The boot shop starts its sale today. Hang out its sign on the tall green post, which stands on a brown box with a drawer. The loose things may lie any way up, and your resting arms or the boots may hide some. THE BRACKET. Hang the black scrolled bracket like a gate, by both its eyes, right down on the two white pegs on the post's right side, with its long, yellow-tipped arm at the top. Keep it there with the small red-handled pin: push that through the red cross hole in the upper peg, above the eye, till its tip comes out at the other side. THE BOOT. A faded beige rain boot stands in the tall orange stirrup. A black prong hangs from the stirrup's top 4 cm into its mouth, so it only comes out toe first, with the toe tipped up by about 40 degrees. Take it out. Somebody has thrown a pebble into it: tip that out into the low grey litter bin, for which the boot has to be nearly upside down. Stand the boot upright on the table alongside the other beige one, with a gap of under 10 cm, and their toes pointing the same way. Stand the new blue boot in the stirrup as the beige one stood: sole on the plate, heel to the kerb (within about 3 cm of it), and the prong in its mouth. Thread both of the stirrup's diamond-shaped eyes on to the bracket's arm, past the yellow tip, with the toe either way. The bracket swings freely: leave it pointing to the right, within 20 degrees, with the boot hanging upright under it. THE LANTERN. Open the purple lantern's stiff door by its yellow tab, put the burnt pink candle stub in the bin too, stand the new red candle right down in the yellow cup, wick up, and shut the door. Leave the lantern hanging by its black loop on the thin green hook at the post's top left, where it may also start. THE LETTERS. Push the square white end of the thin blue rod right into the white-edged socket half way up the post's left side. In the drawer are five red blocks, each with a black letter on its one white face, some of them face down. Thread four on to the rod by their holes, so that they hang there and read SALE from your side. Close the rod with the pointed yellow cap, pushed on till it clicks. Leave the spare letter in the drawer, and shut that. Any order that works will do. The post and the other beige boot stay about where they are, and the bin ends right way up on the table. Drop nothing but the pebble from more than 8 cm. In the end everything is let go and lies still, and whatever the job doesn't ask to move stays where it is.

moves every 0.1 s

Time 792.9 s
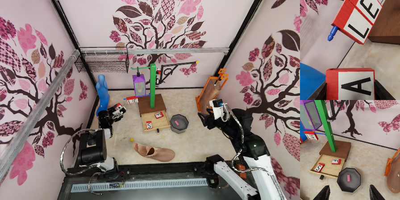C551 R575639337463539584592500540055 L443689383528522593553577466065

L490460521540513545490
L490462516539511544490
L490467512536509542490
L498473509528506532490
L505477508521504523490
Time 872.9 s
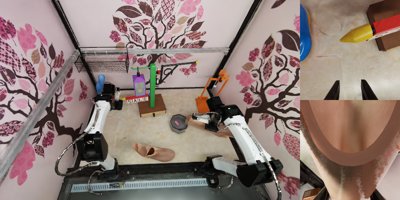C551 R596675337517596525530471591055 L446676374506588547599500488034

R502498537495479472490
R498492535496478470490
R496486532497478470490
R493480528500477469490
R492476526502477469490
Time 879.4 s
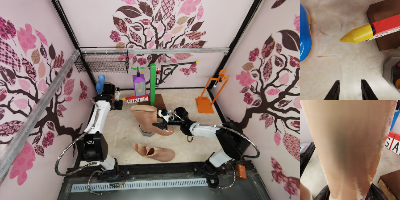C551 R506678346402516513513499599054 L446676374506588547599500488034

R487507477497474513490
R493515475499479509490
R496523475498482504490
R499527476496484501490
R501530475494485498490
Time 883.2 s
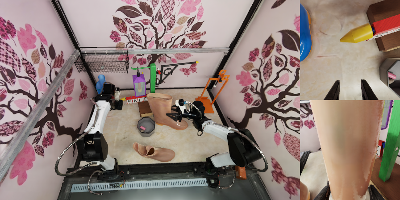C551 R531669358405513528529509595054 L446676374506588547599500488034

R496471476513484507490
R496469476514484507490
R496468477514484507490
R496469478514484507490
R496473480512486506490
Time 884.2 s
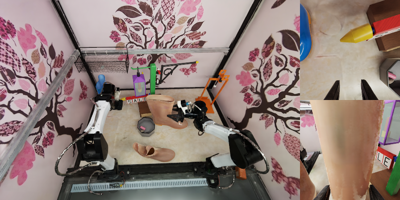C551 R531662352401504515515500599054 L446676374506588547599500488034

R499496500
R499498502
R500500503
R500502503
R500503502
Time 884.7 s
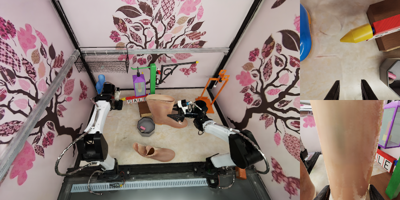C551 R530661352401503514514498599054 L446676374506588547599500488034

R500503502
R500503502
R500503502
R500503502
R500503501
R500503501
R500503501
R500503501 L504505500500498500500
R500503501 L507509499499496500500
R500502501 L519524493496495500500
L528535489494495500500
L531539485493496500500
L529534484494496500500
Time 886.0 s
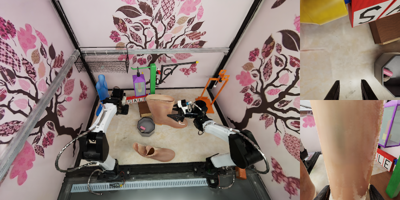C551 R530661352401504514514499599054 L456688369505592538599499489034

L520524490498495500500
L515517493500494500500
L520517490501493500500
L530520485502493500500
L540524477502495500500
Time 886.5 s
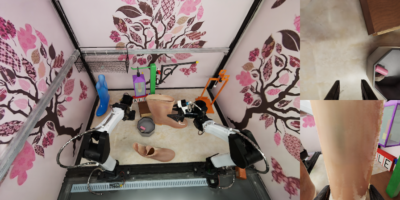C551 R530661352401504514514499599054 L467699362504594533600499491034

L543523474503497500500
L531515479503498500500
L520509484502499500500
L508502494503498500500
L501498499503497500500
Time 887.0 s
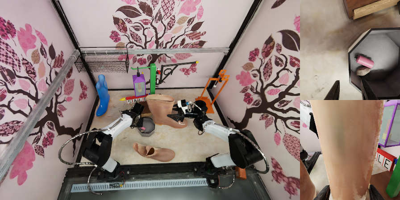C551 R530661352401504514514499599054 L479706354504595532599500488034

L498496501503497500500
L498496501503498500500
L498496500
L498496500
L498497500
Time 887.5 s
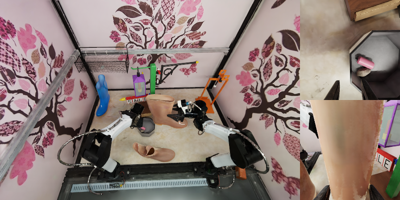C551 R530661352401504514514499599054 L478705354504594534599500490034

hold
hold
hold
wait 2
L502502502500500499496
L503503504501500499500
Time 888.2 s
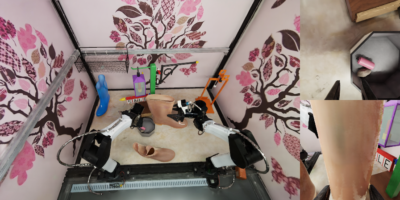C551 R530661352401504514514499599054 L478705355503594535600500491032

L504509507502500499495
L504515508
L504522508
L503527509
L502527508
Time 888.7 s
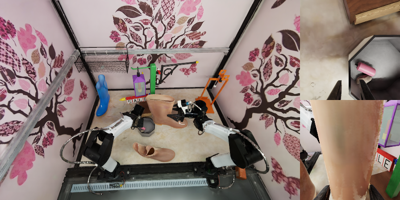C551 R530661352401504514514499599054 L479710356504593536600499490028

L502525508
L501521508499500500500
L500519507
L499515504498501501500
L499513501497501501500
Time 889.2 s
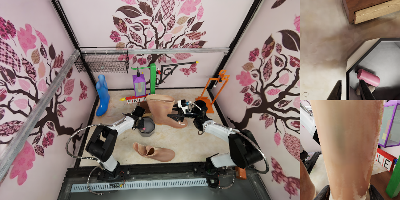C551 R530661352401504514514499599054 L480716358504593536600500490028

L499511500497501501500
L499510500497501501500
L499508500498501501472
L499508500498501501472
L499508500498501501490
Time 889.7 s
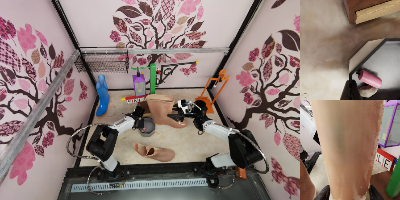C551 R530661352401504514514499599054 L480716358503593536600500491003

L499508499
L499508499497501500500
L499507499
L499505497497501501497
L498503496496501501497
L498500496496501501497
L498496496496501501498
L499494497497501501497
L499491498
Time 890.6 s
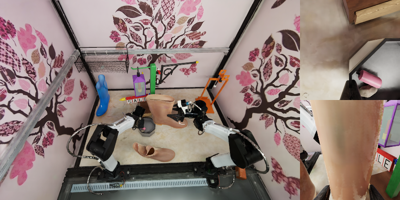C551 R530661352401504514514499599054 L480716358503593536600500490003

L499492498
L500492499
L500493500
L500493500
L500493501
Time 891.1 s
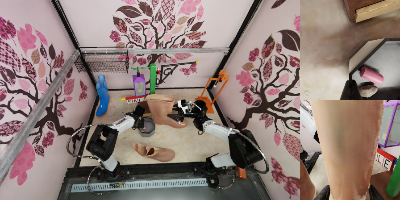C551 R530661352401504514514499599054 L479716358502594534600501490003

L500493501
L501494501
L501495502
L502496503
L502496504
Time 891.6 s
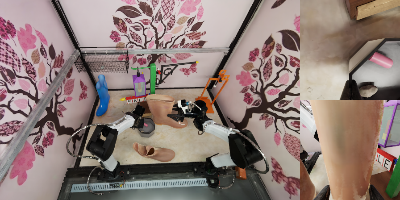C551 R530661352401504514514499599054 L479715357501595532599502489003

L502496504502500498497
L502496504502499498497
L502496504502500498497
L503496503502500498497
L503496503
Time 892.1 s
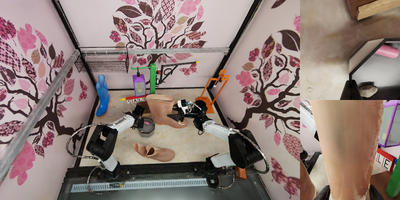C551 R530661352401504514514499599054 L479715357502595532599502490003

L502496503
L502496503
L502497503
L501497502
L501497502
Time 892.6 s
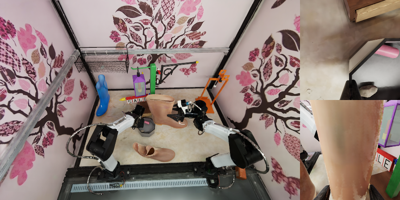C551 R530661352401504514514499599054 L479715358503594533599501489003

L500498501
hold
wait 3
L497500499500501500497
L494500499500502500497
L484501498500503500497
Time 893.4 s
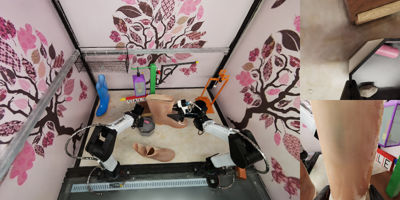C551 R530661352401504514514499599054 L478713359504594535599500489003

L475503496500504501497
L464506492499505501497
L458508490498505502497
L457509489497506502497
L459508490498506501497
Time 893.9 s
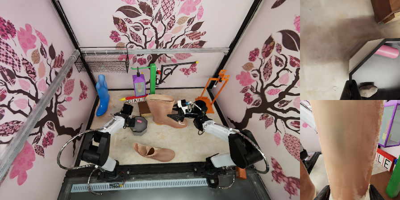C551 R530661352401504514514499599054 L462712359503593536600500490003

L461509489497507501497
L461509489497507500497
L462509489497507500497
L462510488497507500497
L463510488497506499497
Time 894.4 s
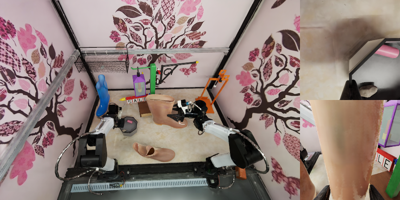C551 R530661352401504514514499599054 L442712358502593537600502491003

L463510489497506499497
L471511490498504499497
L479513492498503498497
L493517493497503497497
L500521493496503497497
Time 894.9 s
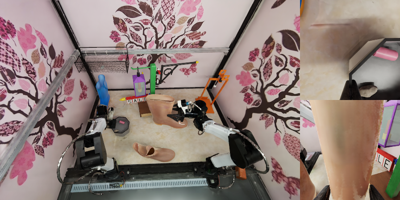C551 R530661352401504514514499599054 L429712357500592539600504492003

L506523491495503497497
L508524489494503496497
L508520489494502496497
L508518491494502496497
L507517491495502496527
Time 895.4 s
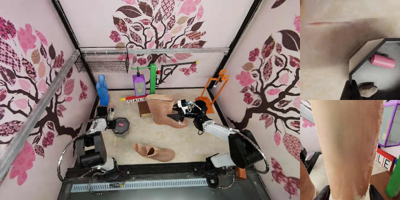C551 R530661352401504514514499599054 L429714357500592538600503491007

L507517491495502496527
L507517490494502497520
L506518488493501497500
L505518487492501498500
L504514488494501499500
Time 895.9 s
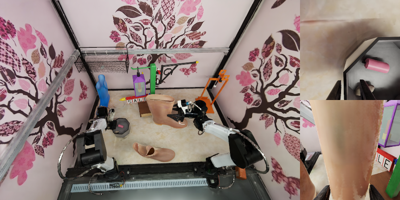C551 R530661352401504514514499599054 L430717356503593537600500491029

L503507492496501499500
L502503495
L501501498
hold
hold
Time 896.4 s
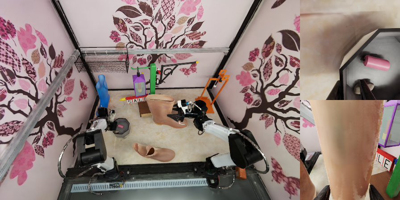C551 R530661352401504514514499599054 L431718354504594534599499490030

hold
hold
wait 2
R497500498501498501490 L501496498499500500500
R494499496501497502490 L501494495498500500500
R485501494501493503490 L502485495
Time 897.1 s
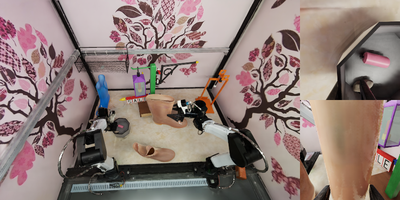C551 R530661353401503514514498599054 L431719353505595531599498490030

R478503491500489504490 L501475498499500500500
R467508486498484504490 L497457514507499500506
R461509483497480505490 L493445527514499500506
R460511482497480505490 L484436547526498499521
R461512483498482505490 L476431561534497499518
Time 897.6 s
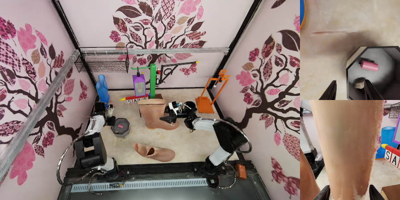C551 R516668349400500494494504600054 L429704361505590543600499491048

R467515485499486504490 L469429567538495498527
R471517487500490503490 L468425572541496499518
R477521489500494502490 L467423572541496499527
R481524490499497501490 L466424570540497498518
R485523491 L467426565538497498510
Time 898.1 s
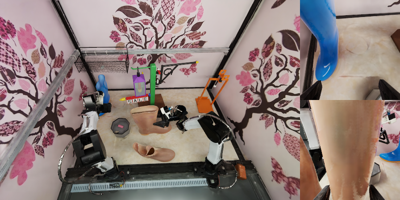C551 R506678345402498481481505598054 L417682385503564577600500496087

R488521494498501500490 L467426560537497498500
R492516495498501500490 L472435550532498499500
R495513496497501499490 L475443542527498500500
R497509497497501499490 L482458529520499500500
R498506498497502499490 L486468520514498500500
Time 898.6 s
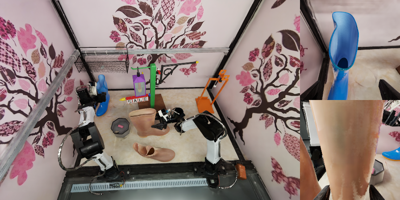C551 R503682343402497480480505598054 L408667401503541591600499498087

R498506498497502499490 L490476512510499500500
R499506498497502499490 L492479508508498500500
R499506497497501499490 L493481506508499501500
R499506497497501499490 L494483505507498501500
R499507497497501499490 L494483504507498501500
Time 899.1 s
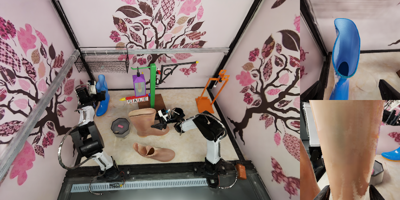C551 R503682343402497481481505598054 L407665402503538592600499497087

R500507498497501498490 L494484504506498501500
R501505499 L494487503505499500500
R501502500 L495490502504499500500
L498493502
L500497501
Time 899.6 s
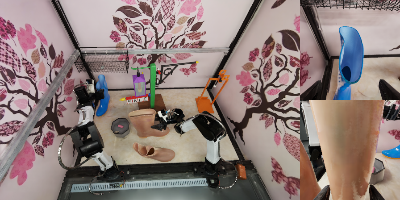C551 R503683343402498482482508598054 L405662403501533594600499499087

hold
hold
hold
R500498499
R500497499
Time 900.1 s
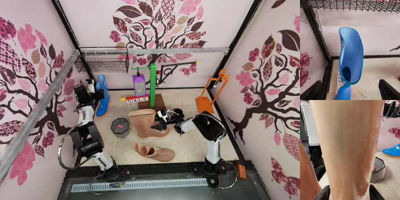C551 R503684343402499482482509598054 L405661403501533594600499499087

R500497499
R500497500
R501497500
R501497500
R500497499
R500497499
R500497499
R500497500
R500498499
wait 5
R500502500501499501490
R500504500
R500507500
R500512499
